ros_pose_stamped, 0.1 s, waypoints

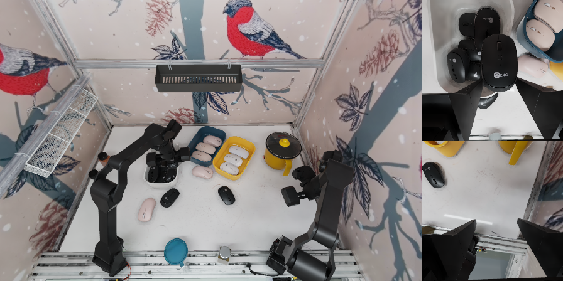R 176 -392 184, 16 3 -99, 20 -98 0, 76. L 376 123 118, 10 -5 -99, 14 -99 6, 54. Camera -135 -55 878, 65 0 -76, -1 -100 0
right_pose: {position: {x: 0.1764, y: -0.3925, z: 0.1843}, orientation: {x: -0.992, y: -0.098, z: -0.084, w: 0.007}}
right_gripper: {position: 0.0758}
left_pose: {position: {x: 0.3764, y: 0.1233, z: 0.1182}, orientation: {x: 0.996, y: 0.070, z: 0.048, w: 0.028}}
left_gripper: {position: 0.0536}

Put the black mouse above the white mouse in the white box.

right_pose: {position: {x: 0.1767, y: -0.3926, z: 0.1846}, orientation: {x: -0.992, y: -0.096, z: -0.081, w: 0.007}}
right_gripper: {position: 0.0756}
left_pose: {position: {x: 0.4168, y: 0.1729, z: 0.1082}, orientation: {x: 0.996, y: 0.059, z: 0.050, w: 0.031}}
left_gripper: {position: 0.0433}
